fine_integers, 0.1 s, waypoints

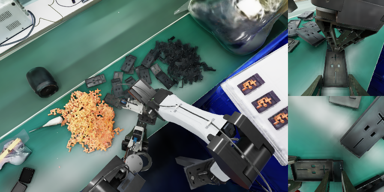R 290 -49 21, 10 17 -98, 84 -54 -1, 21. L 230 -7 12, 77 -50 -40, -54 -84 1, 44. Camera 152 -2 779, 27 -8 -96, -31 -95 0
28979,-4913,2148,-26623,-14468,-2577,2086,22966,-727,1177,22939,-6655,15046,4426

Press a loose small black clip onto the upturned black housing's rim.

29494,-4981,3598,-26701,-14498,-2685,1994,22896,-828,1173,22951,-6791,14887,5594
